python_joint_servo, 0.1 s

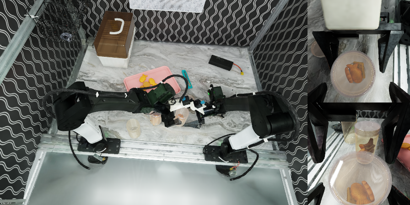R joints 18 88 26 -17 -72 -75, 159 -98 82, -18 94 -30, 98 18 -4, 93. L joints -57 85 48 -10 13 12, 152 -60 119, 12 -68 -72, -98 -19 2, 93. Camera -199 42 856, 48 2 -88, 7 -100 2
right.servo_j([0.307, 1.533, 0.459, -0.291, -1.252, -1.309])
right.gripper.move(0.093)
left.servo_j([-0.996, 1.482, 0.846, -0.171, 0.231, 0.207])
left.gripper.move(0.093)

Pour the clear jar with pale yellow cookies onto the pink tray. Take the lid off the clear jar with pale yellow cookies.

right.servo_j([0.330, 1.596, 0.435, -0.108, -1.267, -1.227])
left.servo_j([-1.000, 1.519, 0.882, -0.106, 0.217, 0.188])
